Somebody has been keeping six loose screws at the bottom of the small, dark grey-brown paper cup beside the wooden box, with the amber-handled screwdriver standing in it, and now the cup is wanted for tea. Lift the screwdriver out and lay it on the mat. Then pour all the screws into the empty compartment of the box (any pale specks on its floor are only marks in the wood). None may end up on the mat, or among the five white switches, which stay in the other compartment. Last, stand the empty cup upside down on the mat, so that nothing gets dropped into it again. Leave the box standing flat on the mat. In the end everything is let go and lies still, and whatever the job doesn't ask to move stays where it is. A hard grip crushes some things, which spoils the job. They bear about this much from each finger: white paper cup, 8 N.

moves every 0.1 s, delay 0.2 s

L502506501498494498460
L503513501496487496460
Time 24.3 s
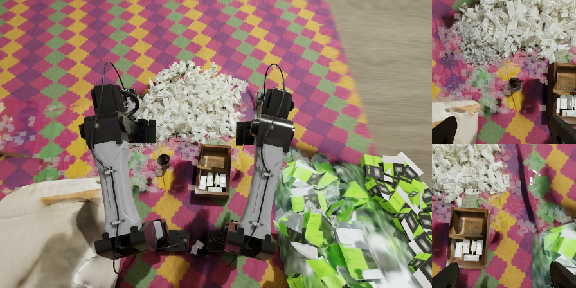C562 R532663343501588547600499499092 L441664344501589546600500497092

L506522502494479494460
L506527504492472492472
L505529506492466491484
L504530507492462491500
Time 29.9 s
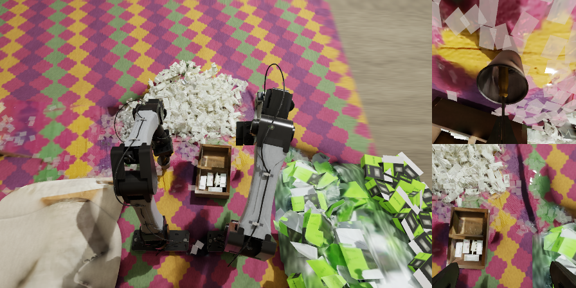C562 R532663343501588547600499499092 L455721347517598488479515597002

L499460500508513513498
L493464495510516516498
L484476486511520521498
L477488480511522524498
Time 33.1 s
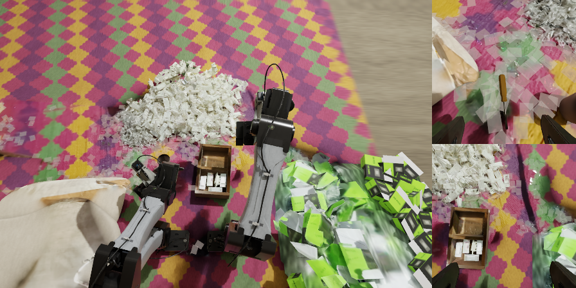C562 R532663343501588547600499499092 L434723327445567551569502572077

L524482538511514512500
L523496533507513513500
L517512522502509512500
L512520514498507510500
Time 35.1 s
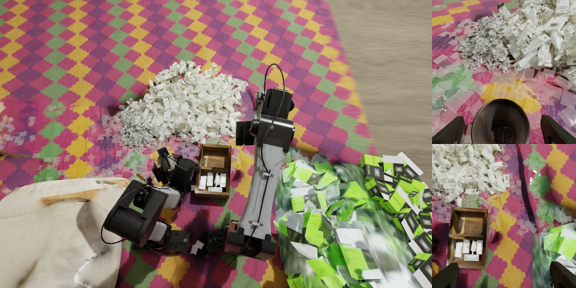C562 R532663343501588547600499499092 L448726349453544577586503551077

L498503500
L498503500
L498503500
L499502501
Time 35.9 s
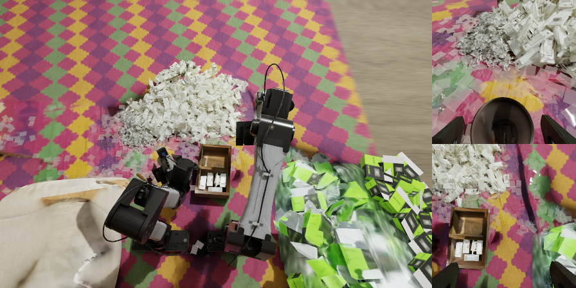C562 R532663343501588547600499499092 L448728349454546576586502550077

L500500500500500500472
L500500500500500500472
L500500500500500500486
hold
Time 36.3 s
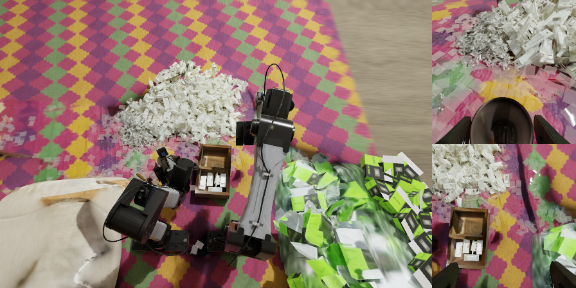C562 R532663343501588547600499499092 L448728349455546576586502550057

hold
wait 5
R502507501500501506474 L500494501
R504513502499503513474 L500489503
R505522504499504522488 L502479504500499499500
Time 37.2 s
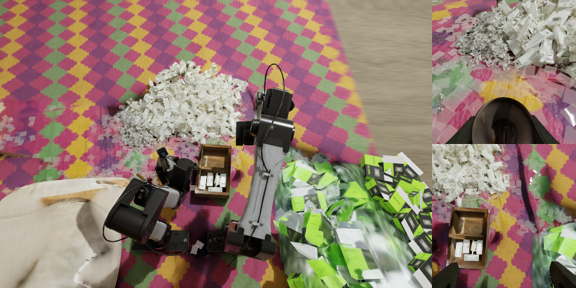C562 R532663343501588547600500499085 L448728349455546576586502550051

R503527507499504528500 L505470508500498497500
R501532508499504534500 L513457511500495492500
R499531509500504537500 L520447512501493487500
R498529510502504538500 L531444512501489481500
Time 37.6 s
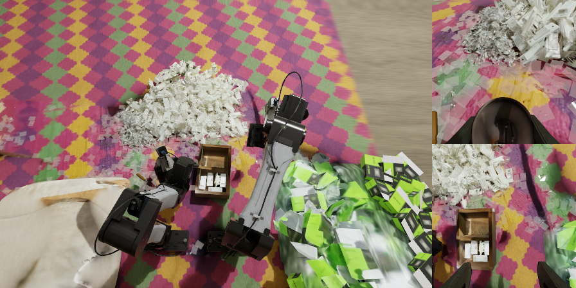C562 R537671342487588545598519490067 L447726347452553570586510551051

R498527511503504538500 L540446511501486477500
R498526510504504538500 L549456511500483474500
R499525511504505538500 L554468511498481473500
R500522511505505536500 L558481510497481472500
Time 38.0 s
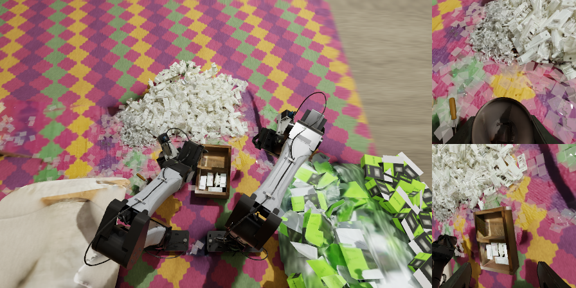C562 R540683344460580545583553480067 L453712347451567556581511557051

R502519511505505534500 L561488509495480472500
R501513510506505527500 L563495506493480473500
R500508508506504522500 L564499504491481474500
R498500506506502514500 L564506502489481474500
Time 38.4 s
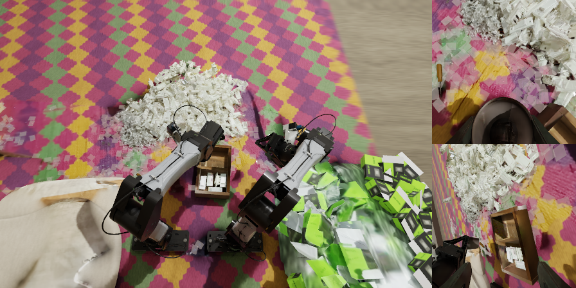C562 R542693346438562548557578473067 L469707348458582539571503570051

R499497505505501508500 L564509500488482474500
R498497503504501505500 L561512498488484476500
R498497502503501504500 L557511496487485479500
R499498501502501504500 L547508495489488483500
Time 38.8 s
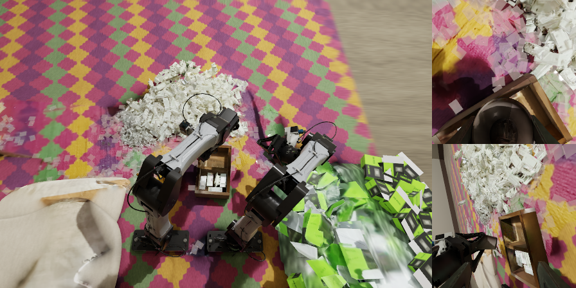C562 R542695347432553551547585475067 L487710350473594520557499582051

R499499501502501503500 L539505496492490486500
R499500500501501503500 L526500495495494491500
L518497495497497494500
L512496496499498497500
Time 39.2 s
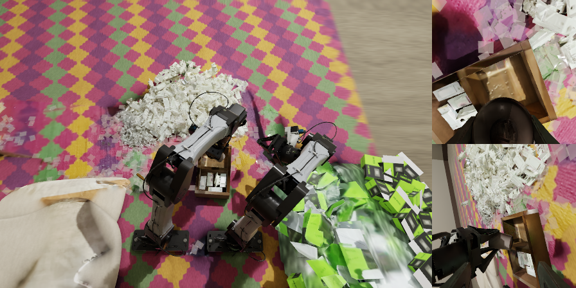C562 R542694347432551552545586476067 L498715349486599507546501589051

L510496497
L509495498
L508495498
L506497498
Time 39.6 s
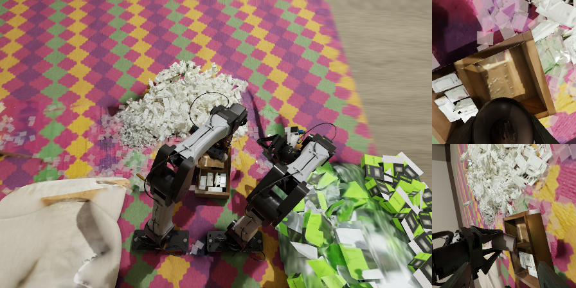C562 R542694348431549553544587476067 L500715349489599505544501590051

L503499499
hold
hold
hold
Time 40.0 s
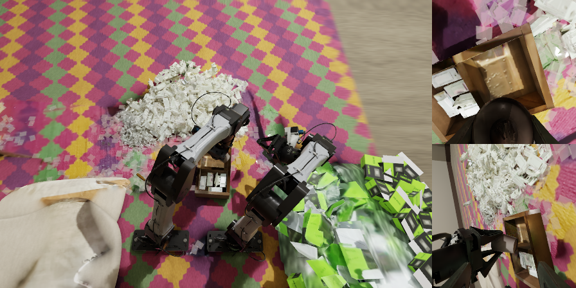C562 R542694348431549553544587476067 L502714348490599505544500590051

hold
L502502500498499495500
L504505500496498489500
L505509500493496482500
L504512500490495477500
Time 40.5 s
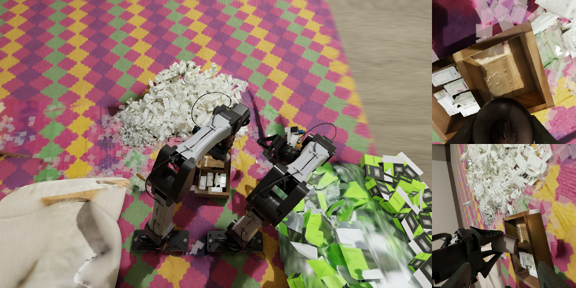C562 R542694348431549553544587476067 L503714348492600504544500590051

L501512497488494474500
L503509496488494470500
L504505494489493469500
L503500494490493468500
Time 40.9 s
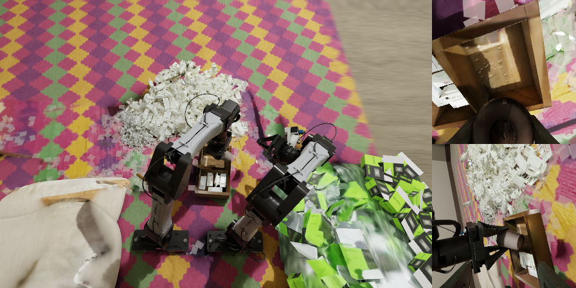C562 R542694348431549553544587476067 L505719349512599495537500593051

L502494494493493468500
L501490495494492468500
L500488495495493469500
L500487495496494470500
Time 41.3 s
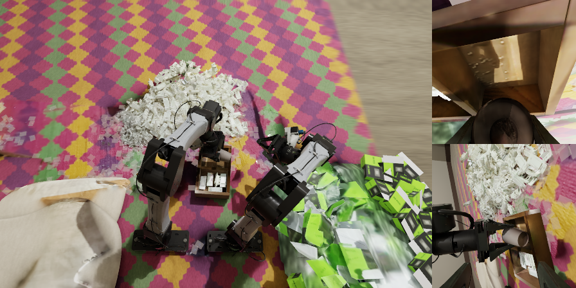C562 R542694348431549553544587476067 L505724349541590487527502596051

R485506498500493500500 L500487495497496472500
R469511496500487500500 L500485495497498473500
R452519495500481499500 L499485497498499475500
R441523495501478498500 L499488498499500476500
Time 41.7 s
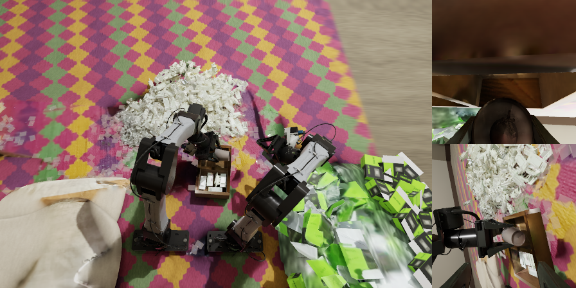C562 R540695347430549551544587477067 L505724348563576486519503598051

R447525497502481498500 L499493497500501480500
R455523500502486498500 L499497496499501483500
R469517502502493498500 L499499496499500488500
R477512503500497499500 L498499497500500492500
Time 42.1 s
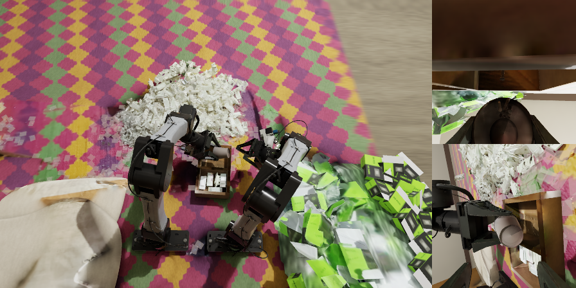C562 R523704346420549535547587486067 L506720349577562485518501598051

R487503502 L497500497500499495500
R492495501 L496501497500499496500
R495493501 L496502497500499496500
R496492501 L497501498
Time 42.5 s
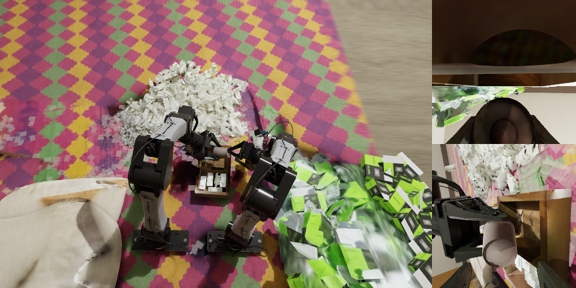C562 R517711347419550531548587488067 L506720348581557484519500598051

R496492501
R496492502
R496493501
R498495501
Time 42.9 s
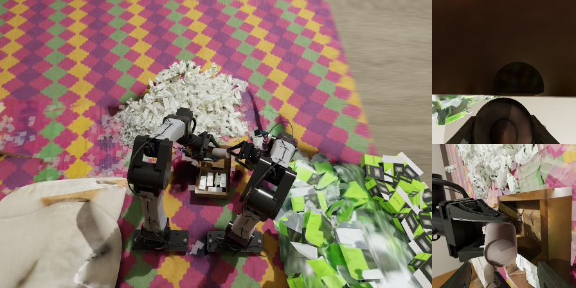C562 R516710347419550531548587487067 L506720348582555484518500598051

R499497501
hold
hold
hold
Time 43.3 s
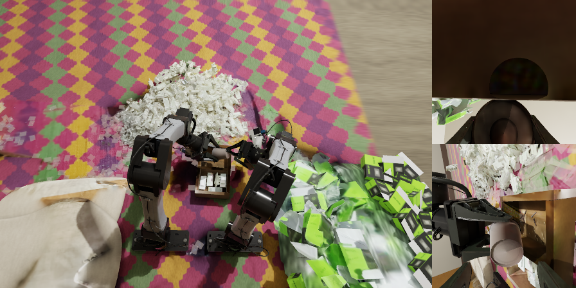C562 R516709347419550531549586488067 L506720348583554484518500598051

hold
R496503502
R492506504
R487509503
R484511503498502502500
R486509502497502503500
R488506499495502503500
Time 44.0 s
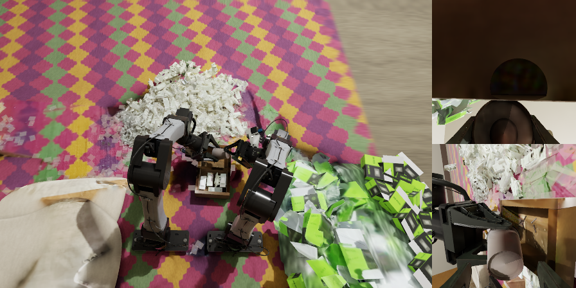C562 R513711349420551533551586493067 L506720348583554484518500598051

R494503499496502503500
R497501499497501502500
hold
hold
